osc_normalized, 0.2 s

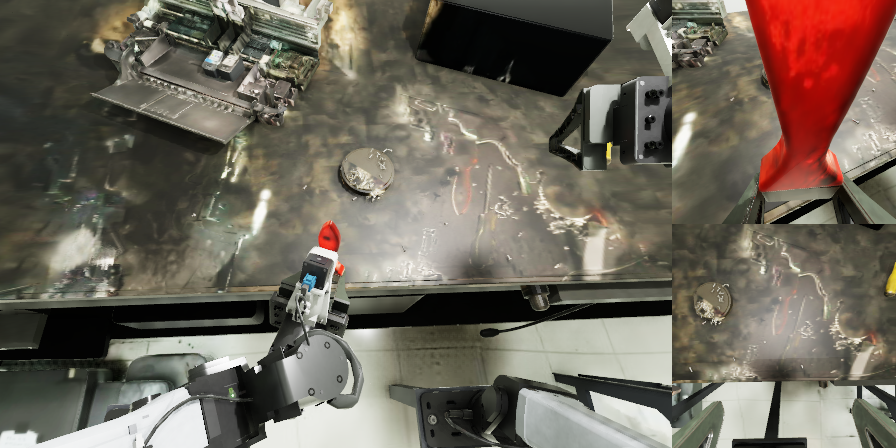R 271 -280 299, 45 -1 -89, -1 -100 1, 92. L 203 6 87, 86 -34 -38, -36 -93 3, 47. Camera 69 11 568, 41 -4 -91, -4 -100 3

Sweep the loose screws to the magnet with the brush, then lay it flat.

[0.000, 0.000, 0.000, 0.000, 0.000, 0.000, -1.00, -0.001, -0.001, -0.003, 0.000, 0.000, 0.000, 0.98]
